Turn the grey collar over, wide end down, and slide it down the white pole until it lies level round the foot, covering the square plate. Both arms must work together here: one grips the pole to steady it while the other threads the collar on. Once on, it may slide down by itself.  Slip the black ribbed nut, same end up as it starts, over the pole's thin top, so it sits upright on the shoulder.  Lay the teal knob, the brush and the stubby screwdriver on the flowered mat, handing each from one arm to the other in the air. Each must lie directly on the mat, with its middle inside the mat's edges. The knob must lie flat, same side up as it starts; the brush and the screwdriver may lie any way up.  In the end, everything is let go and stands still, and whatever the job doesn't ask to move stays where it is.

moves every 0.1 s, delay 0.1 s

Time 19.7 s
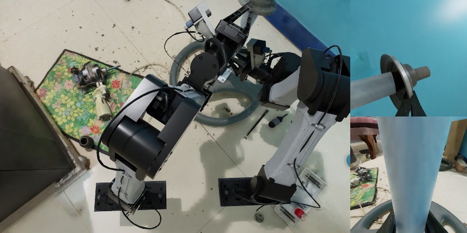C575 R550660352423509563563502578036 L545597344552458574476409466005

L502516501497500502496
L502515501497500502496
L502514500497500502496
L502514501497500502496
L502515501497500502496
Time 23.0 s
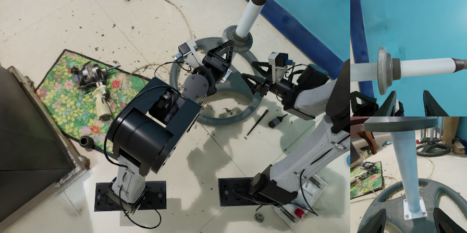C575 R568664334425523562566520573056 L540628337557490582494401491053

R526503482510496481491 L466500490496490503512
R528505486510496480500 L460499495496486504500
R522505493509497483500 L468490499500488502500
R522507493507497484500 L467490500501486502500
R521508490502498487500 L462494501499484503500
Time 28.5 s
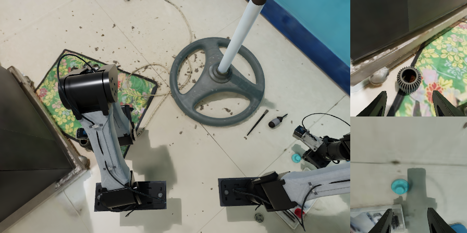C575 R630701269504600503574495567048 L423700282415553497498503600065

R487518487496501505500 L490494504502497505500
R486517488496501506500 L491492505503497505500
R485516489496501507500 L493491506504498505500
R486516490497501507500 L493492506504498505500
R486516490497501507500 L494492506504498504500
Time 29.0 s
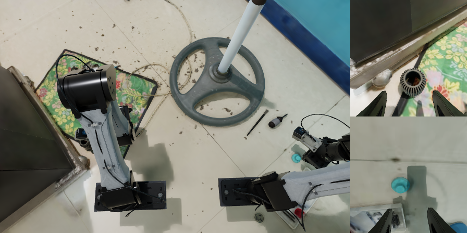C575 R631701268505600502574495567048 L422701281415552495497505600065

R486516490497501507500 L494492506504498504500
R489512493498500505500 L495492506504498503500
R494506496 L496493506504498503500
R497502498 L497495505503499502500
R497502498 L498496505503499501500
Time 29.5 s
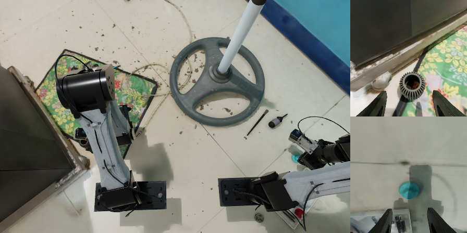C575 R628705266501600500575500566048 L421700282413549494495504600065

R498502499 L499497504
R498501500 L500498503
hold
hold
hold
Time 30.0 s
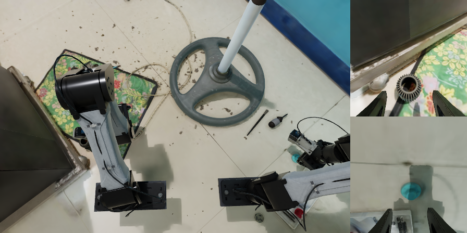C575 R627705266500600499575501567048 L421699283413549495495501600065

hold
hold
L496508500
L491515500
L492516497
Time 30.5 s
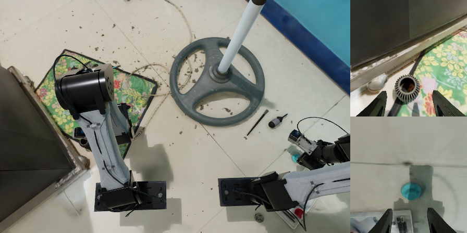C575 R627705266500600499575501567048 L419699285412547497493494600065

L495521491493502498500
L496520493494503498500
L496522493494503497500
L499518493493503496500
L500517494493503496500
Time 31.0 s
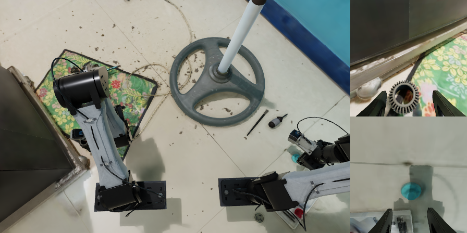C575 R627705266500600499575501567048 L416703284412546496493496600065

L500516495495502497500
L499518494495502497500
L499518494496502497500
L499519494496502496500
L501518495496503495500
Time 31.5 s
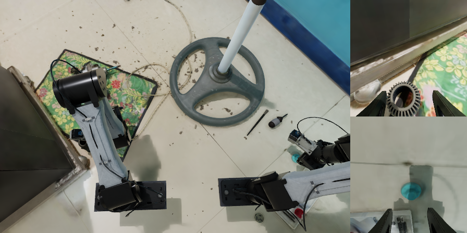C575 R627705266500600499575501567048 L414705283411545494492498600065

L503517497497503494500
L505517499497504494500
L505517499498504494500
L505516499498503494500
L506516499498503494500
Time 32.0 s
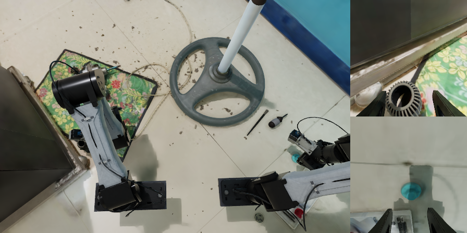C575 R627705266500600499575501567048 L413705283410544493492499600065

L506515499499503494500
L506515499499503494500
L506515499499503494500
L506515500499503493500
L506515500499503493500
L506511500500503493500
L506507499500503493500
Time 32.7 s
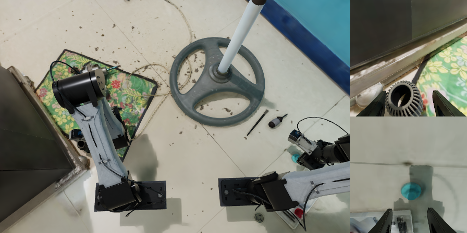C575 R627705266500600499575501567048 L413705283410543492492501600065

L506504499500503493500
L505500501501503494500
L505496501501503494500
L505494500501503495500
L504494499501502497500
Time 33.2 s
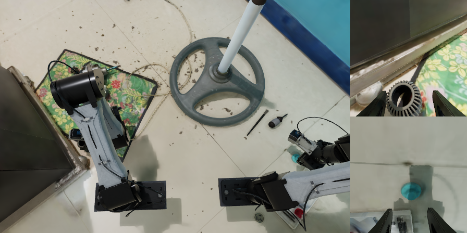C575 R627705266500600499575501567048 L413705283412547494494500600065

L503496497
L502498497
L502497497
L502497497
L502497497
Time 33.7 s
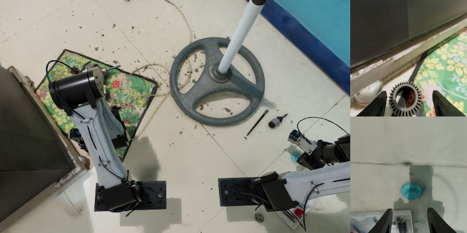C575 R627705266500600499575501567048 L414705283413548495495500600065

L501497498
hold
hold
hold
hold
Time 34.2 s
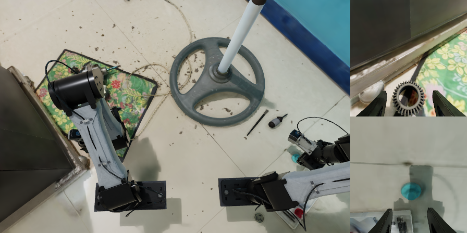C575 R627705266500600499575501567048 L414704283413549495495500600065

L500502500
L499504499
L499507498
L500510496
L500513494496500499500
L501515493496500498500
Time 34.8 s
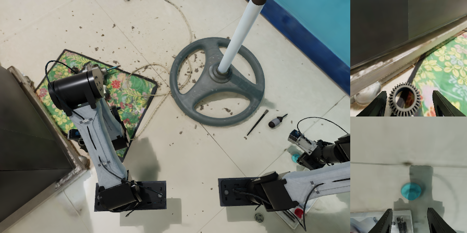C575 R627705266500600499575501567048 L414704283412548497495497600065

L500515495496500499500
L500516496497500499500
L500516498
L500516498
L500514498
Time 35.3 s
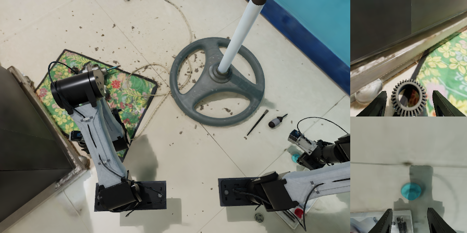C575 R627705266500600499575501567048 L414707283413548496495499600065

L500511498
L500509497
L500508497
L500508497
L500508497
L500507497
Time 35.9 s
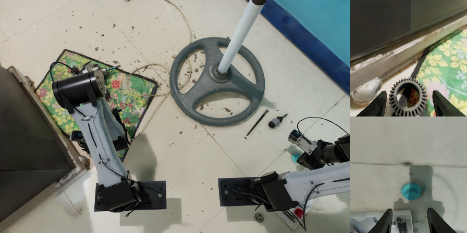C575 R627705266500600499575501567048 L414709282413549496495500600065

L500504498
L500502499
hold
L500500500500500500465
L500500500500500500465
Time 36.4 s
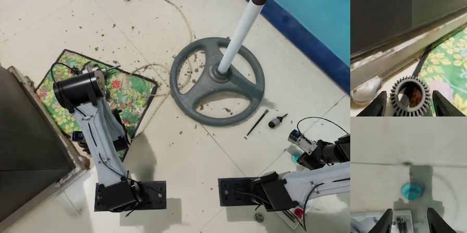C575 R627705266500600499575501567048 L414710282413549495495501600056

L500500500500500500483
L500500499500500500485
L500500499500500500485
L500500500500500500485
hold
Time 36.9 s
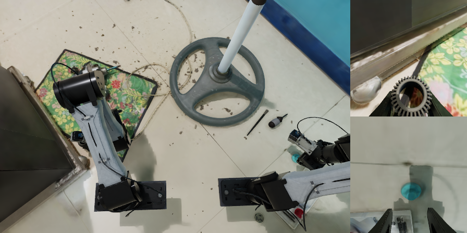C575 R627705266500600499575501567047 L414710282413549495495500600045

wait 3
L505479511500506498490
L509459522500512496490
L513440534501517496490
L516433541503520496490
L521435538501521496490
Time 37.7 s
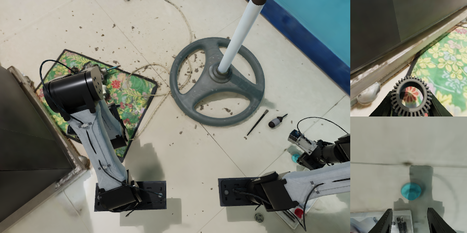C575 R627705266500600499575501567047 L416695289415553505507501600045

L523437535501522495490
L526437535502522496490
L527437535503523496490
L530438533503523496490
L532438533503523496490
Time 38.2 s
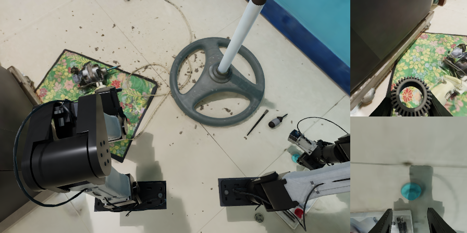C575 R627705266500600499575501567047 L425672299422558523530503595045

L534436537504523497490
L535431540507523497490
L537431538507523497490
L539432535506524497490
L542432534506524498490
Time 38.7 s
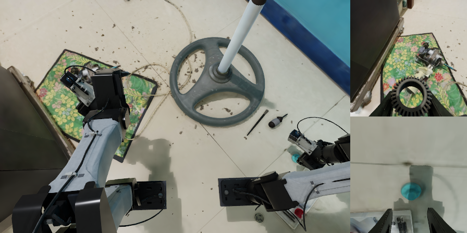C575 R627705266500600499575501567047 L437650309435563543556502583045

L543432532506524498490
L545432530506524498490
L546433528506524498490
L549433526507524498490
L550434524507524498490
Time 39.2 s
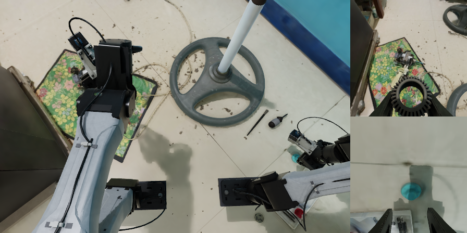C575 R627705266500600499575501567047 L455625320453563562579499561045

L552434522506524498490
L553436521506525498490
L555440521505525499490
L556445519504525499490
L559446518505525499490
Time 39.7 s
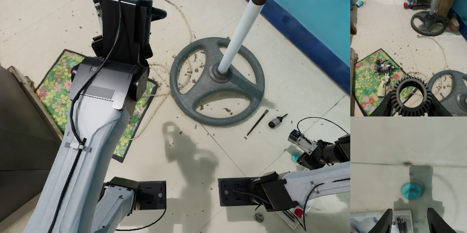C575 R627705266500600499575501567047 L475602329475561575594496535045

L559446517505525499490
L561448516505525499490
L562450516506525500490
L565453514506526500490
L566455513506526500490
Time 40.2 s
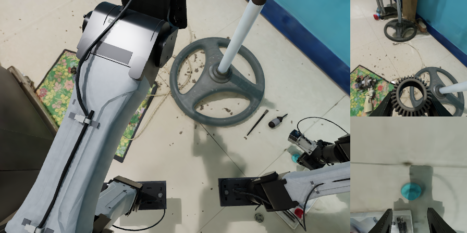C575 R627705266500600499575501567047 L495585337496558582600495508045

L560462510506523500490
L554468507505521500490
L549473505504519500490
L536478502504514499490
L538480502505514499490
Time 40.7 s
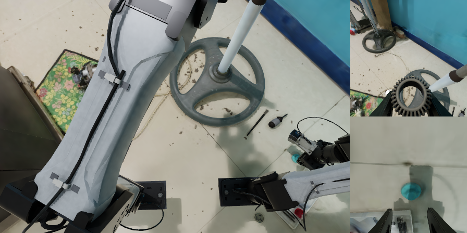C575 R627705266500600499575501567047 L515574343516554583599496483045

L541480503505515499490
L549479504505517499490
L538484501504514499490
L538487501504514499490
L541486502505515499490
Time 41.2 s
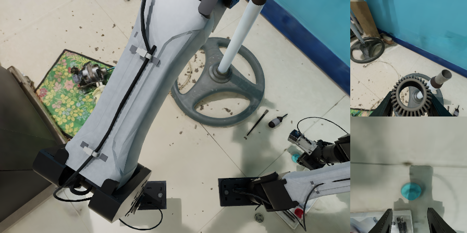C575 R627705266500600499575501567047 L529571347528551581595498468045

L547485503506517499490
L540488500505514499490
L535491499504513499490
L531489498505512498490
L529489498505511498490
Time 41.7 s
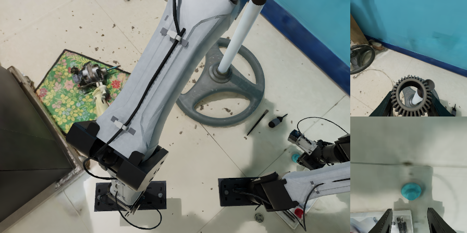C575 R627705266500600499575501567047 L542571351539549578589500455045

L527490497504510498490
L525490497504509498490
L522490496504508497490
L520489495504508497490
L519490494503507498490
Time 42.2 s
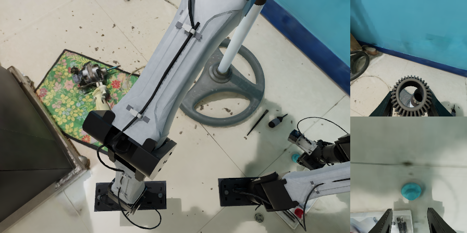C575 R627705266500600499575501567047 L548571352544547577586501449045

L519491495503507498490
L519492495503507498490
L516491494502506498490
L513488494503505498490
L511488492502505498490
